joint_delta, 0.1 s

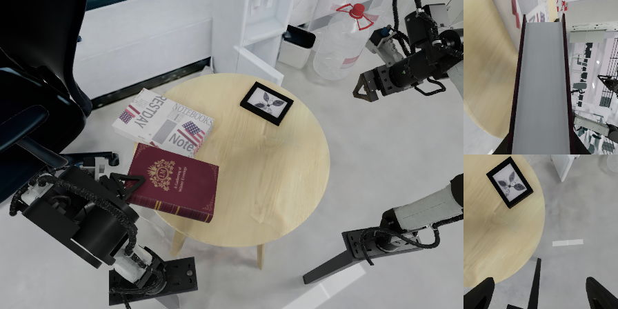R joints 3 85 98 -79 -6 -10, 318 -275 284, 39 12 -91, 26 -97 -2, 94. L joints 48 93 44 -79 61 44, 208 320 127, 45 -81 -38, 15 -35 92, 42. Camera -136 211 879, 46 -16 -87, -18 -98 8

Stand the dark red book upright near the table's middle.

L354234475660495144458
